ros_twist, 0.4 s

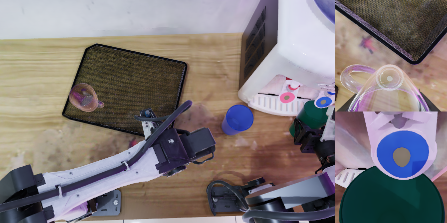R 202 -414 84, 85 -1 -52, -6 -99 -8, 69. L 128 19 95, 20 14 -97, 34 -94 -7, 71. Camera 32 -7 808, 28 -1 -96, -3 -100 0

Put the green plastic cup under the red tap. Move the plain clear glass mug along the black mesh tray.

right_twist: {linear: {x: -0.048, y: -0.006, z: 0.017}, angular: {x: -0.06, y: -0.02, z: 0.01}}
right_gripper: {position: 0.028}
left_twist: {linear: {x: 0.107, y: 0.008, z: 0.025}, angular: {x: -0.01, y: -0.03, z: 0.03}}
left_gripper: {position: 0.031}
